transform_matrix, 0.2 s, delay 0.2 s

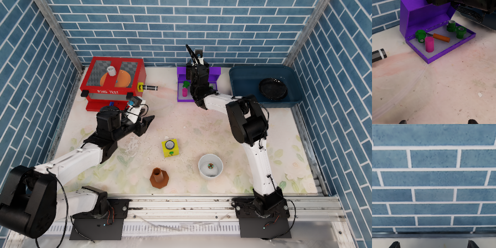R 619 -71 169, 100 -1 -9, -1 -100 1, 53. L 333 139 152, 73 -58 -37, -62 -78 0, 49. Camera -118 -8 833, 51 -1 -86, -1 -100 1
right matrix: 0.088 -0.012 0.996 0.619 0.007 -1.000 -0.013 -0.071 0.996 0.008 -0.088 0.169; gripper: 0.053
left matrix: 0.288 -0.623 0.727 0.333 -0.235 -0.782 -0.577 0.139 0.928 -0.005 -0.372 0.152; gripper: 0.049

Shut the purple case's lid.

right matrix: 0.465 -0.010 0.885 0.636 -0.001 -1.000 -0.011 -0.079 0.885 0.005 -0.465 0.138; gripper: 0.054
left matrix: 0.291 -0.622 0.727 0.333 -0.235 -0.783 -0.576 0.139 0.928 -0.003 -0.374 0.152
